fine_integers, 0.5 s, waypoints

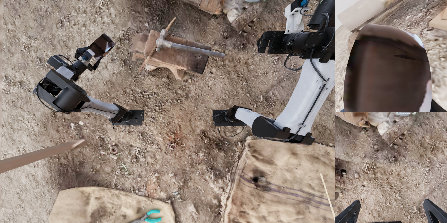R 279 -346 300, 46 0 -89, -2 -100 -1, 95. L 346 455 91, 78 -49 -38, -62 -61 -49, 71. Camera 15 13 851, 1 6 -100, 0 -100 -6
27871,-34564,30004,-30446,345,-7469,9460,34595,45536,9106,22086,-13879,17472,7054

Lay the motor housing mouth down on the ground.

27869,-34557,30005,-30443,342,-7469,9460,29085,51526,12106,23214,-15096,19712,3012
